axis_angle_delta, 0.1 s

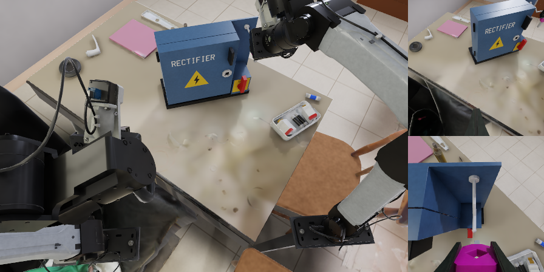R 432 -132 240, 62 11 -78, 18 -98 0, 36. L 161 173 301, 80 -14 -58, -17 -99 0, 0. Camera -60 53 693, 46 -5 -88, -6 -100 2

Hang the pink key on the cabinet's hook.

right position: 1.6 0.5 -0.3; rotation: 0.07 0.96 0.27 2.1; gripper: 2.2
left position: 0.0 0.0 0.0
